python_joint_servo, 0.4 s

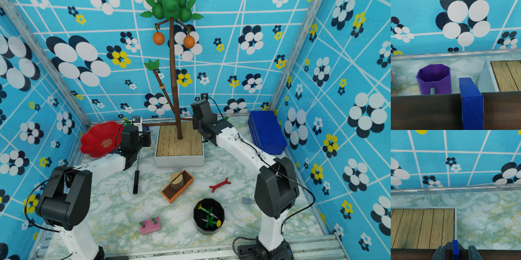R joints 28 108 96 -24 26 17, 508 -119 254, 84 -4 -53, -5 -100 1, 22. L joints -17 109 66 17 -10 -6, 528 176 147, 90 -8 -44, -9 -100 1, 52. Camera -65 -43 839, 65 -4 -76, -7 -100 -1
right.servo_j([0.490, 1.878, 1.676, -0.422, 0.450, 0.295])
right.gripper.move(0.022)
left.servo_j([-0.297, 1.901, 1.155, 0.294, -0.182, -0.101])
left.gripper.move(0.052)

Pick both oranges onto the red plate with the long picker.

right.servo_j([0.499, 1.859, 1.672, -0.436, 0.456, 0.304])
right.gripper.move(0.023)
left.servo_j([-0.305, 1.875, 1.139, 0.277, -0.183, -0.101])
left.gripper.move(0.053)
